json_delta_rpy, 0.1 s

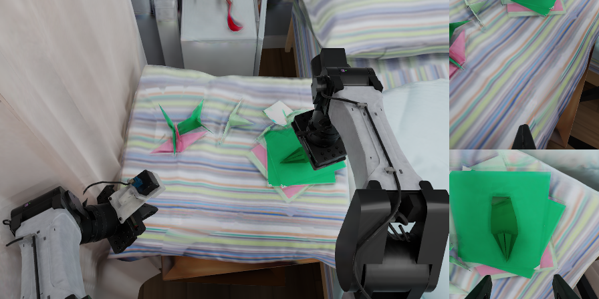R 396 -161 89, 4 0 -100, -95 -30 -4, 59. L 288 158 96, 34 -62 -71, -87 -49 0, 0. Camera 71 34 793, 44 -3 -90, -5 -100 0

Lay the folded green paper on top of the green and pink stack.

{"right": {"position": {"x": -4.4, "y": 0.7, "z": 4.9}, "rotation": {"roll": -0.1, "pitch": -1.0, "yaw": 0.1}, "grip": 0.64}}
